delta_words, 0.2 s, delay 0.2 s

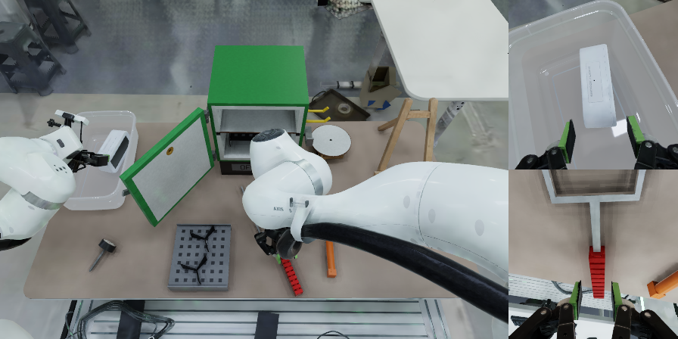R 73 811 278, 15 90 -41, 94 0 34, 39. L -473 765 561, 12 79 61, 97 2 -23, 65. Camera 867, -1 83 56, 100 1 0

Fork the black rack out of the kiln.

R right 3 up 1 near 5 tipaway 16 cw 1 tipleft 6 open 1 L right 0 open 1
